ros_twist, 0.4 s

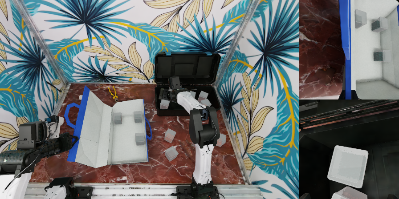R 539 -193 98, 60 13 -79, -9 -97 -23, 86. L 177 248 245, 60 -34 -73, 7 -88 47, 5. Camera -111 -66 884, 62 -1 -78, 0 -100 1

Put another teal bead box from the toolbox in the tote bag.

right_twist: {linear: {x: 0.034, y: 0.016, z: -0.076}, angular: {x: 0.01, y: 0.01, z: 0.00}}
right_gripper: {position: 0.086}
left_twist: {linear: {x: 0.000, y: 0.000, z: 0.000}, angular: {x: 0.00, y: 0.00, z: 0.00}}
left_gripper: {position: 0.000}
